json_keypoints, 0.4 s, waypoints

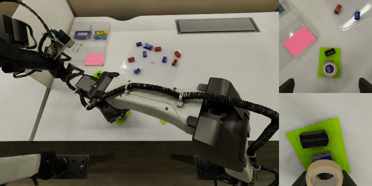R 204 94 35, 6 4 -100, 61 -79 0, 46. L 367 265 148, 45 -45 -77, -71 -70 0, 93. Camera 59 -7 541, 42 2 -91, 0 -100 -3
{"right": {"points": [196.5, 88.5, 154.9, 183.3, 119.8, 35.2, 223.8, 67.4, 35.3]}, "left": {"points": [312.9, 319.8, 240.3, 327.1, 225.5, 148.1, 407.3, 305.1, 148.4]}}

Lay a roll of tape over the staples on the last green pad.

{"right": {"points": [197.2, 88.3, 151.5, 186.2, 114.1, 31.6, 219.9, 70.3, 31.8]}, "left": {"points": [312.7, 319.3, 240.6, 327.2, 224.8, 148.4, 407.2, 305.7, 148.2]}}
